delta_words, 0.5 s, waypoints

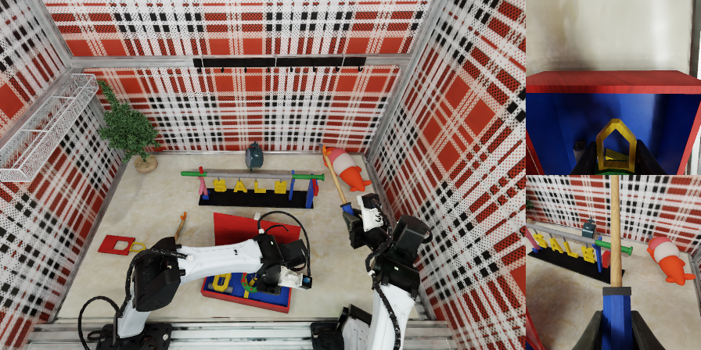R 252 632 389, -32 34 88, 94 -1 35, 24. L 30 825 262, 7 100 5, -22 6 -97, 34. Camera 882, 0 76 65, 100 0 0

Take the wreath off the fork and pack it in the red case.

R close 24 L right 3 down 16 away 1 tipright 1 close 7
